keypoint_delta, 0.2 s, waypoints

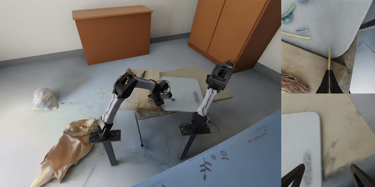R 603 725 916, 3 83 55, 99 7 -16, 91. L 151 830 758, 24 96 17, 30 9 -95, 2. Camera 853, 0 68 73, 100 0 0

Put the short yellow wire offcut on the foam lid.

R500500500496500501504500499 L498471502505498510507498502
